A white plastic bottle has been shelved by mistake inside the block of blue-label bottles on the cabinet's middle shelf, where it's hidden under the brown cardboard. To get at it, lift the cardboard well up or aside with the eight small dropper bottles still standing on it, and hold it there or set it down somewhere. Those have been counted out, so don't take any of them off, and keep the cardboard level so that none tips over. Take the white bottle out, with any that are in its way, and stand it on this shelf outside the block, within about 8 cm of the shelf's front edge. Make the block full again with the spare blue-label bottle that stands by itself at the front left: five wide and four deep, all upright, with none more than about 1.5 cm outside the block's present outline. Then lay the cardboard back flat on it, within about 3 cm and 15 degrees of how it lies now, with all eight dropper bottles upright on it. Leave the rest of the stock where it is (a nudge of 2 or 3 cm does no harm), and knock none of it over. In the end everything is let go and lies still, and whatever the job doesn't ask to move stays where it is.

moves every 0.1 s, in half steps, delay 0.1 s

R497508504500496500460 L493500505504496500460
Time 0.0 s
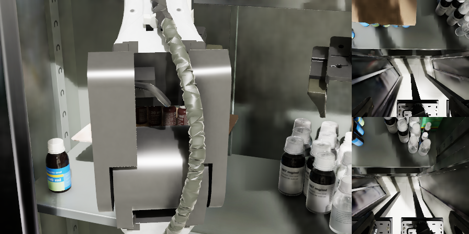C523 R559558383514588545596500471093 L501558401515588545596498472093

R495516509500490500460 L485500512508494499460
R487540522502478498466 L467500526520486500465
R480558537506466497486 L452498538530482498485
R474566548510458497492 L445494547540480497493
R471562560514452498500 L446486555544482497500
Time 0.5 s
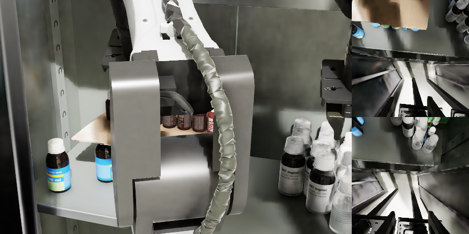C523 R557567384510590543598498481042 L495560404509585552599500483040

R473538556518460498500 L464484549538490497500
R469534560520458498500 L464480553540490499500
R466536565522456497500 L458480555542488499500
R470530554518462498500 L463482547536490498500
R465532559518460496500 L460478549538488497500
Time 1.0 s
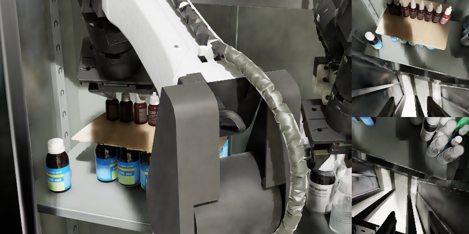C523 R553581392500588547600496508041 L483561411500572570600502498040

R460532567522456495500 L458474553542486497500
R465530559518464496500 L465476543536488498500
R457532564517460494500 L474474535532490498500
R448524571521458493500 L482470530528494499500
R455520562519464494500 L487476524522496499500
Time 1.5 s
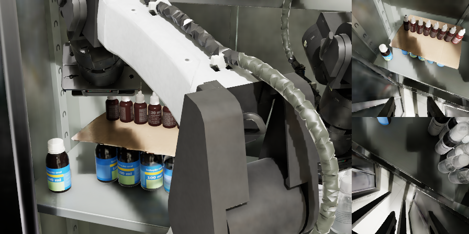C523 R548588400494586551596492526041 L477561417494561579600501506040

R451520564523462491500 L494478515516498498500
R446516569527462489500 L499482510512500499500
R455510558523468491500 L501486506510500499500
R453510558526470485500 L503488506508500497500
R453506558534472480500 L502490504506500497500
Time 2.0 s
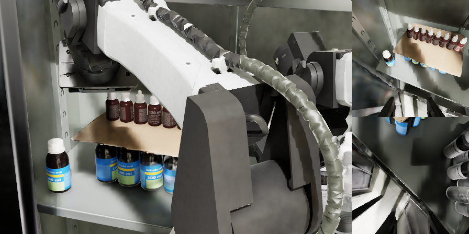C523 R539594410487582555587483546041 L476559419493556582600501508040

R447510559539472473500 L502492504
R451510558541476469500 L502494502
R459500559544482466500 L502496500
R461492557548484466500 L500498500
R464488555550488466500
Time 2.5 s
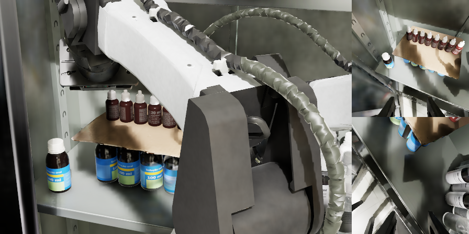C523 R528600417488573568570458557041 L476558420493554584600500508040

R466486550550490466500
R468484548550492466500
R469480544552492465500
R469478542552492467500
R469474540552492467500
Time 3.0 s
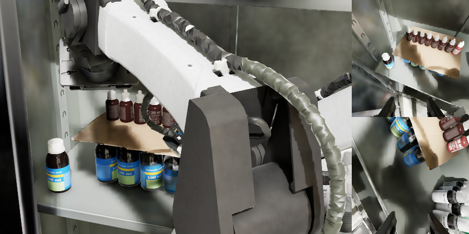C523 R521603422494559581553433552041 L476558420493554584600500508040

R467470540553492469500
R466468538553492469500
R464466535553492469500
R464466533553490471500
R463464531553490471500
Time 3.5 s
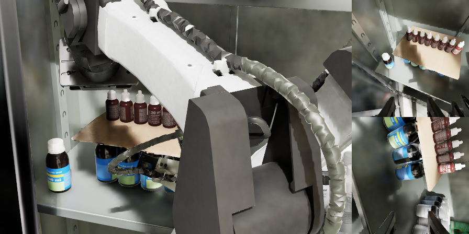C523 R513605427496539592530413538041 L476558420493554584600500508040

R465462528553488471500
R461460531553488471500
R459458531553486473500
R462456535546490480500
R464450537539492487500
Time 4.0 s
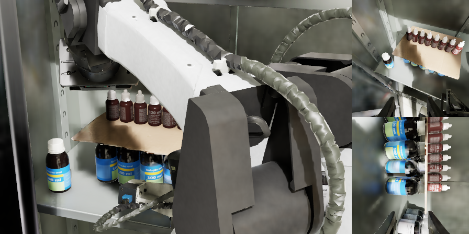C523 R507608432492519598505402520041 L476558420493554584600500508040

R464442539534492496500
R470450534528494501500
R477468525520494500500
R482480518514496500500
R488482518512496501500
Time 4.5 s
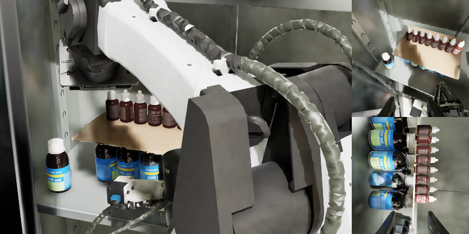C523 R501604437489507599498400507041 L476558420493554584600500508040

R488482520510498503500
R490484521509498505500
R491486523509498505500
R494488517507500505500
R497490512506500503500
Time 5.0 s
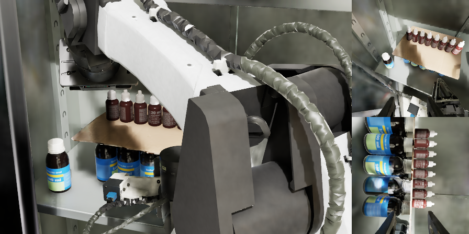C523 R499603440488505599497400504041 L476558420493554584600500508040

R499490508506500503500
R499490506506500503500
R499490506507500505500
R499488506507500505500
R499488506505500505500
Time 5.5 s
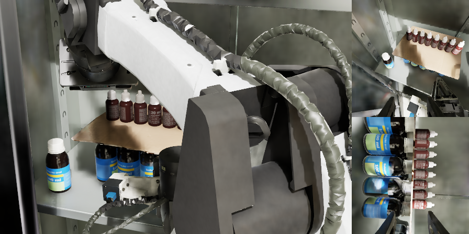C523 R499603441488504599497400504041 L476558420493554584600500508040

R500490504
R500492502
hold
hold
hold
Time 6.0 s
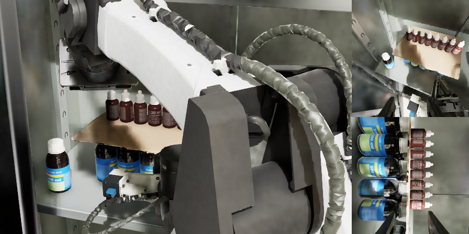C523 R499602441488502599498400502041 L476558420493554584600500508040

hold
R497504506
R494506515
R490510531
R489518544
R488520550
R489522546494500497500
R492522531491498495500
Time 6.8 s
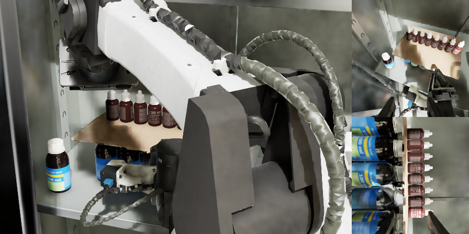C523 R497601450489499599501400499041 L476558420493554584600500508040

R493522525491498495500
R495526523491498495500
R495526523491500495500
R496526521491500495500
R498524514491500495500
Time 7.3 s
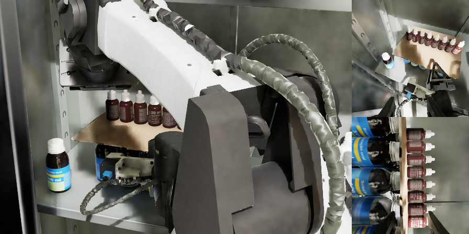C523 R496601455489499599501400499041 L476558420493554584600500508040

R500520514494500497500
R500520514494500497500
R500518516496500497500
R499518510494500497500
R499520506494500497500
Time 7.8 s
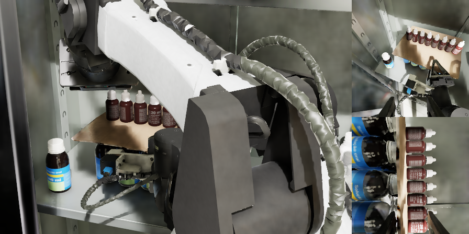C523 R496601458489498599502400499041 L476558420493555584600500508040

R498520502493500495500
R498520502494500497500
R498520500493500495500
R498520500493500495500
R500518500494500497500
R500514500
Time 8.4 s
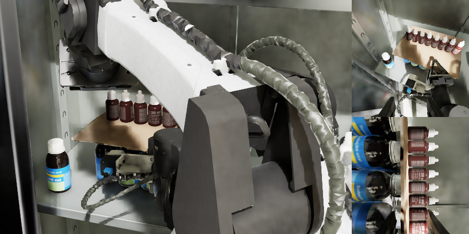C523 R496603458489501599500400501041 L476558420493555584600500508040

R500506500
hold
hold
hold
hold
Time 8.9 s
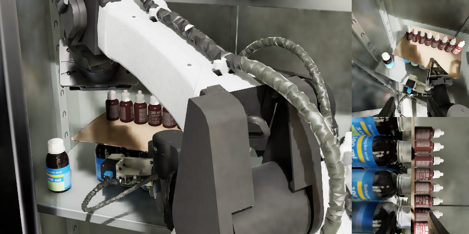C523 R496604458489502599499400502041 L476558420493555584600500508040

R500498500502500500460
R500498500502500500460
R500498500502500500483
hold
hold
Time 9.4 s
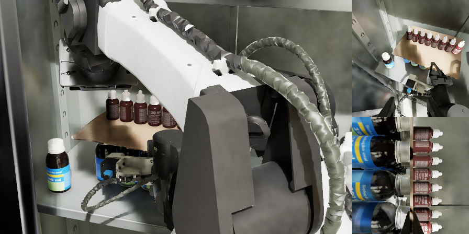C523 R496603458489502599500400502001 L476558420493555584600500508040

hold
R500498500
R502494498498500496500
R502478498
R502460496
R509440491502498498500
R515422488
R534420480508496501500
R549420474513496505500
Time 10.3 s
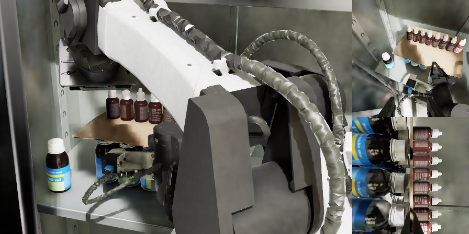C523 R497600457488505599497400505001 L476558420493555584600500508040

R569426467515496506500
R580428466515496508500
R569432471517498508500
R569432471517498508500
R571434469519498508500
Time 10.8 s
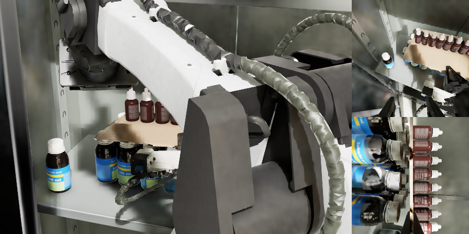C523 R509599452486507599497400507001 L476558420493554584600500508040

R567432468519498508500
R573432469519498508500 L502506504500502500500
R575434469519498508500 L503514510
R569434469519498508500 L505516511500504500500
R571434467519498506500 L509536523500508500500
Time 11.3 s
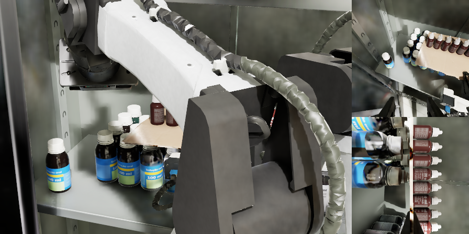C523 R526598447485509598498400508001 L476558420493554584600500509040

R573436467519496506500 L512556535498512500500
R567438468519496506500 L515560539498514500500
R569438469521498506500 L518562546500516502500
R561438470521498506500 L516560550502516502500
R555438471521498506500 L518556546502516504500
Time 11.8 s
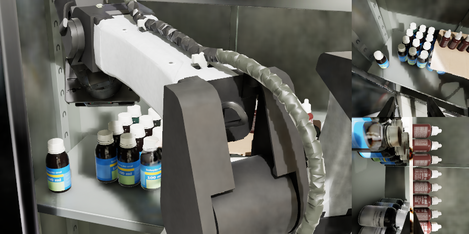C523 R540598442484509598499400509001 L478569426500558582600498502040

R545440476521500504500 L515544540502514504500
R534440482521502504500 L515534537505514505500
R524440485521502504500 L514532531504512503500
R522440485521502504500 L513534527504510503500
R522440485521502504500 L515530520502510502500
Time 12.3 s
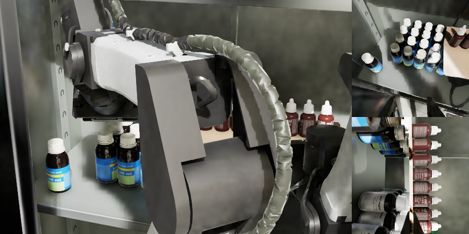C523 R547597440485509598499400509001 L479576432504558581600499496040

R521440487521502504500 L514526518502510502500
R519440488521504504500 L512524517502510502500
R519442490521504504500 L514526516502510502500
R521442489521506504500 L516528514500510500500
R521442489521506504500 L518526512500510500500
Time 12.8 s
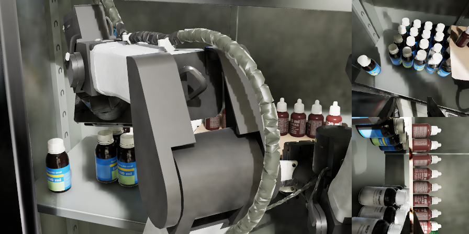C523 R550597439486509599500400509001 L479579435505558582600500494040

R517442490521506504500 L515522508502508500500
R511442491521504504500 L515518506502508500500
R509442491520504502500 L515516504502508500500
R507442491520504502500 L515514504500508500500
R509442493520504502500 L516514502500508500500
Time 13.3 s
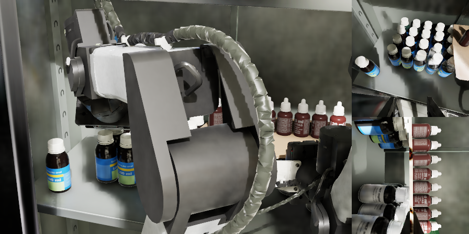C523 R552597438486509599500400509001 L480580435505557582600500494040

R505444495520504502500 L516514502500508498500
R504450500518502502500 L514512500500506498500
R502462500516502500500 L508508501
R500472500512500501500 L504502502
R500480500508500501500
